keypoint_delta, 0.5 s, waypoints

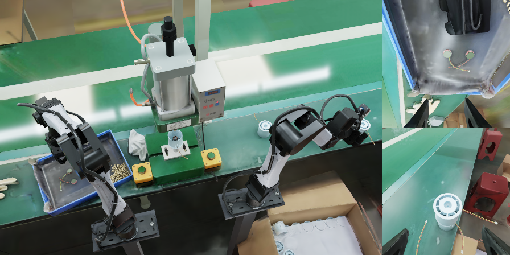R 617 1087 777, 74 44 50, 56 0 -83, 91. L -469 1094 648, -20 97 -14, 53 -1 -85, 42. Camera 1215, 0 82 58, 100 0 0

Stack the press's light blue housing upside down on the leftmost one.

R327482479439481534489490566 L500500500497500504502500496
